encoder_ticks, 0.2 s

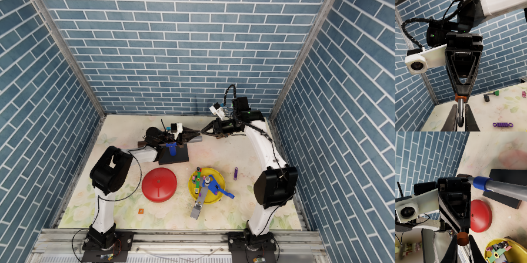R joints 9 104 104 -62 -59 7, 376 -100 293, 10 89 -45, 36 -45 -81, 13. L joints -28 122 74 76 58 -6, 381 -66 277, 0 -97 24, -95 -7 -31, 8. Camera -108 -59 899, 63 -1 -78, 0 -100 2
2153,3234,3235,1342,1372,2130,13,1726,3432,2895,2913,2713,1980,8

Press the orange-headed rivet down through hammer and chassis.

2153,3237,3239,1340,1372,2128,0,1726,3432,2895,2913,2713,1980,22
